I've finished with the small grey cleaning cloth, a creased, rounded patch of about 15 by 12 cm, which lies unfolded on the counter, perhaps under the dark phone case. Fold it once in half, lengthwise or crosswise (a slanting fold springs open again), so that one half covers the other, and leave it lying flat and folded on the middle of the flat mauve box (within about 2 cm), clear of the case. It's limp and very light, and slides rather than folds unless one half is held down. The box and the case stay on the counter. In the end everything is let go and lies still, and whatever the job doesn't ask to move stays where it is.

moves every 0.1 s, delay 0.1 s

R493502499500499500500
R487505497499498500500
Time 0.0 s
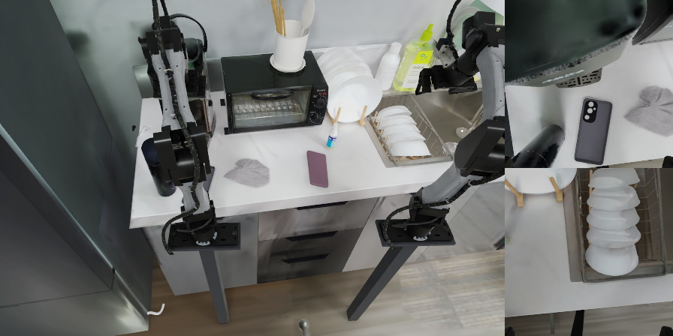C551 R627650442496589545600502505094 L453650436499590544600501500093

R474510495499495500490
R464511492499494499490
R464508491501494499494
R464507492501496499490
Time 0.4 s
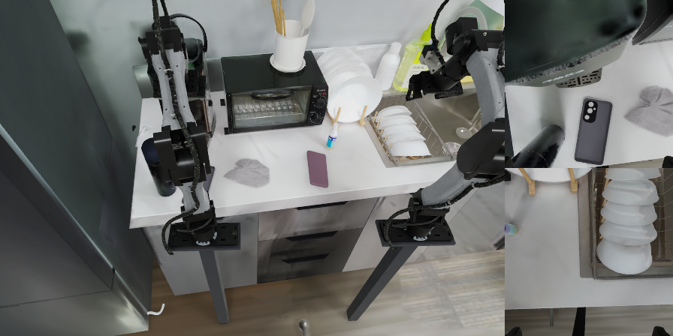C551 R618655441493591542599502513084 L453650436499590544600501500093

R465509492501497500491
R462511492500496500495
R472508494
R473507495501499500491
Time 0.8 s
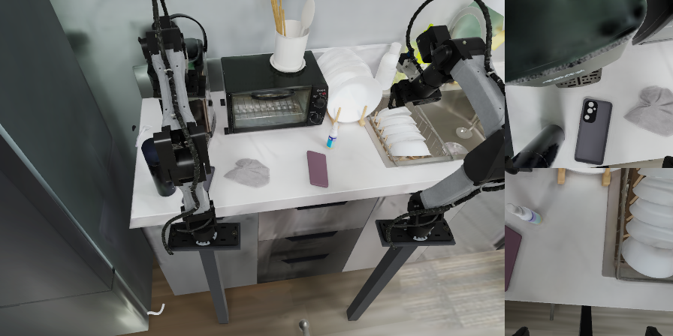C551 R604660438490592539597501523075 L453650436499590544600501500093

R470508495501498500491
R463511492501496500495
R472508494
R472508496501498500491
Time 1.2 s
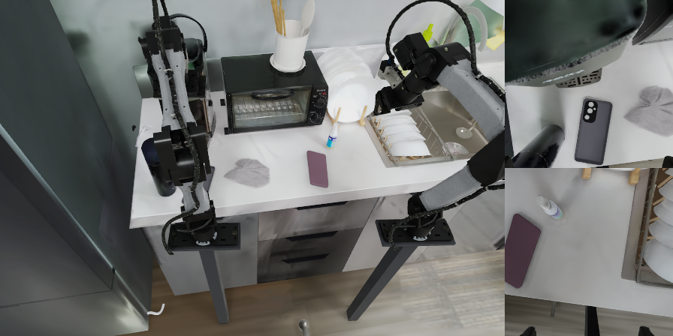C551 R594663435488592537596501529066 L453650436499590544600501500093

R470509497501498500491
R462513495499496499495
R470513496499497499500
R470513497499498499490
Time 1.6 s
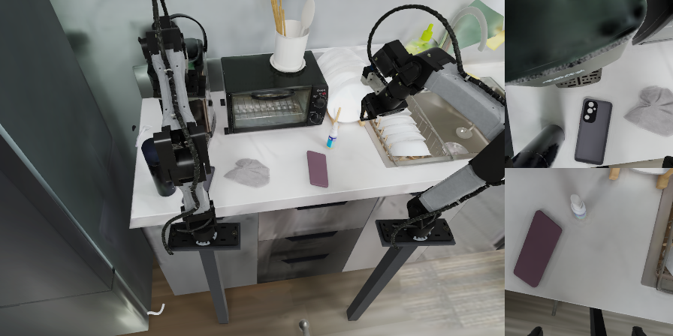C551 R583666433486592536593501536058 L453650436499590544600501500093

R469513496500498499491
R462514494499496499495
R470512496499497499500
R470512497499497500491
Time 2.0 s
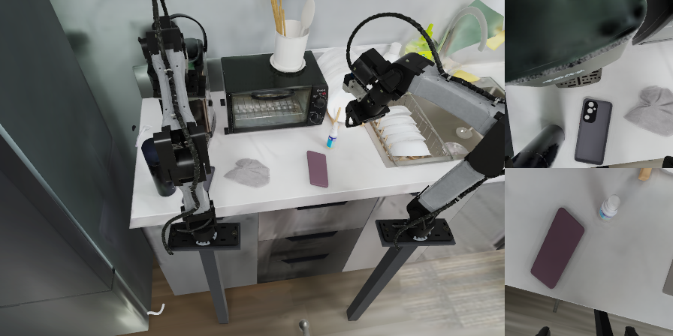C551 R572671431484593533591500542049 L453650436499590544600501500093

R468511496500497500491
R461513494500495500495
R467510496500496500500
R471507498501497500492
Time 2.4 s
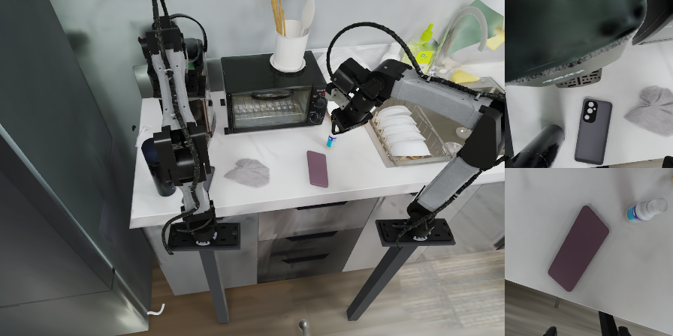C551 R561676429484594529588500548040 L453650436499590544600501500093

R474502500501498501492
R473500499502497502500
R476500500502498502500
R480500499501498501500
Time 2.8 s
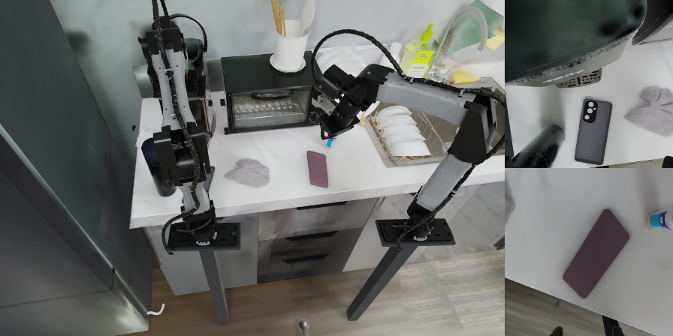C551 R554680427483595527586500552033 L453650436499590544600501500093

R483498500
R485497501
R487497500501499501500
R488498500
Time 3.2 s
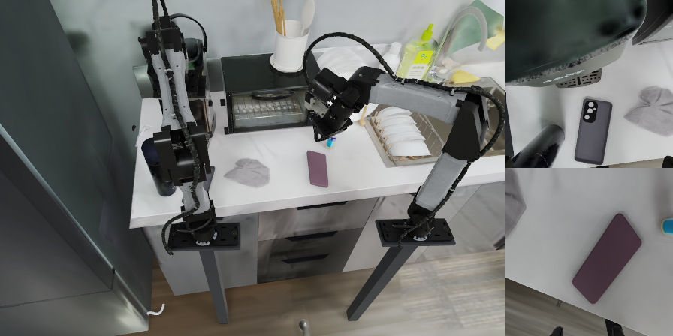C551 R549681427482595527585501553033 L453650436499590544600501500093

R488498499
R488498499501499501500
R491497500
R493496501
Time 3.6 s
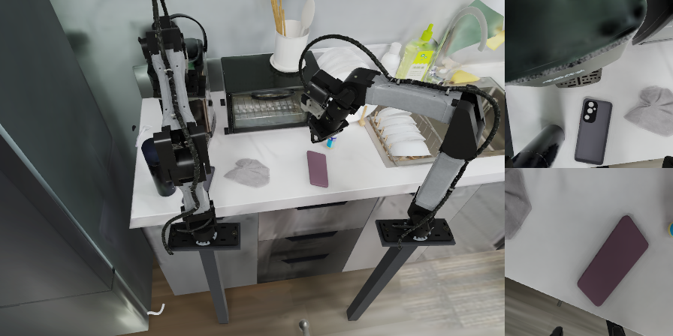C551 R547682426482595526584501554033 L453650436499590544600501500093

R495495501
R495495501
R495495501
R495495500
R497497500
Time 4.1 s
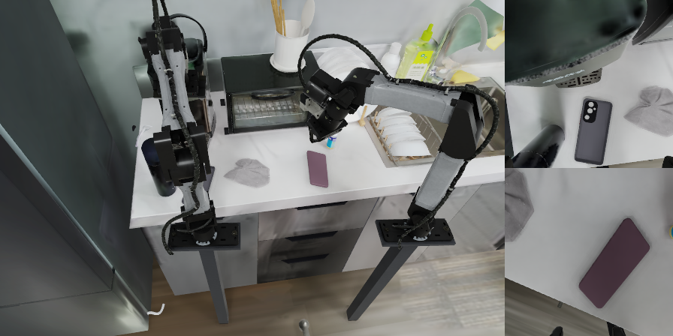C551 R546681427481595527584501555033 L453650436499590544600501500093

hold
hold
hold
R495502500500498499500
